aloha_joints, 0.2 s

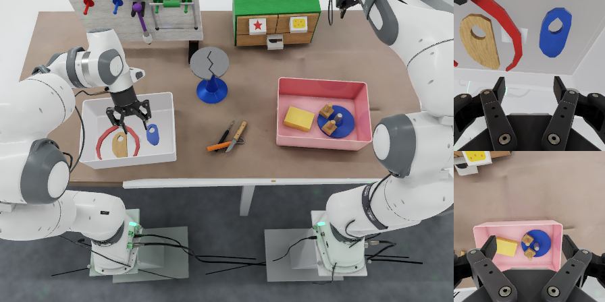R joints 1 -3 -1 -93 -1 92 8, 547 -395 356, 6 -2 -100, -11 -99 2, 88. L joints -9 -14 -4 -140 -12 99 -17, 307 309 96, -48 -11 -87, 22 -98 1, 67. Camera -192 -12 1110, 38 1 -92, 0 -100 -1
[-0.164, -0.244, -0.069, -2.451, -0.202, 1.731, -0.304, 0.76, 0.020, -0.058, -0.015, -1.626, -0.025, 1.610, 0.140, 1.00]

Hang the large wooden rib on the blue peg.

[-0.133, -0.371, -0.033, -2.542, -0.134, 1.698, -0.228, 0.76, 0.020, -0.058, -0.015, -1.626, -0.025, 1.610, 0.140, 1.00]
